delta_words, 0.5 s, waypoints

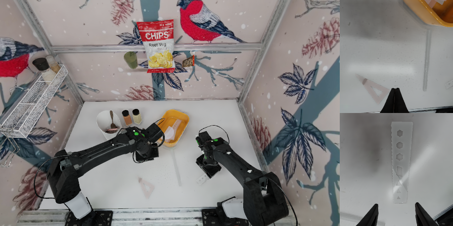R 174 828 324, 1 100 0, 59 -1 -81, 52. L -99 768 370, 15 98 16, 98 -17 13, 0. Camera 892, -1 76 65, 100 1 0

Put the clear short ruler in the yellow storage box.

R left 1 down 2 near 5 ccw 1 tipleft 1 close 1 L right 2 down 1 away 7 tipaway 1
